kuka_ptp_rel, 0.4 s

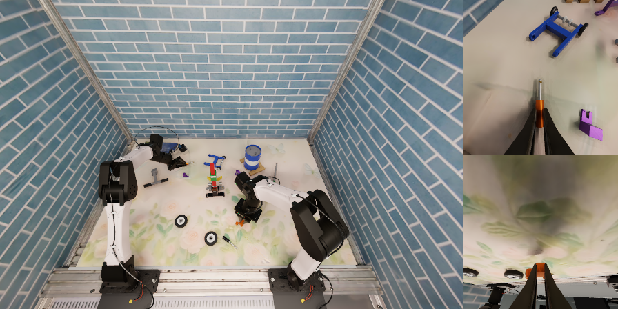R joints 32 99 60 -54 -16 63, 208 -117 34, -20 21 -96, -53 -85 -7, 11. L joints 0 142 111 -42 41 61, 529 196 19, 23 -66 -72, -93 -36 3, 11. Camera -53 -58 801, 64 -1 -77, -1 -100 1

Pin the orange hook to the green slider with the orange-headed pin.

R: PTP_REL {A1 -2.15, A2 2.52, A3 4.31, A4 2.25, A5 -6.72, A6 -14.40}
R: GRIP(0.0)
L: PTP_REL {A1 -1.44, A2 -2.77, A3 -1.87, A4 -1.24, A5 0.17, A6 0.36}
L: GRIP(0.0)
